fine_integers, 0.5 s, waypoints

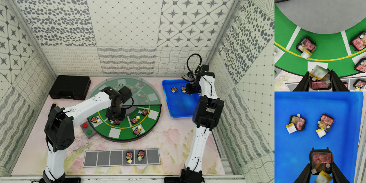R 535 -434 81, 35 7 -93, 18 -98 -1, 36. L 312 40 101, 6 1 -100, -12 -99 -2, 37. Camera -110 -61 874, 63 -1 -77, -1 -100 1
53524,-43424,8109,-30371,-2707,-5564,3604,31245,4034,10128,-31180,1831,-938,3708

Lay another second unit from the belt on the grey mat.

53524,-43424,8111,-30375,-2710,-5580,1927,23657,3850,9332,-31312,870,-1164,1946
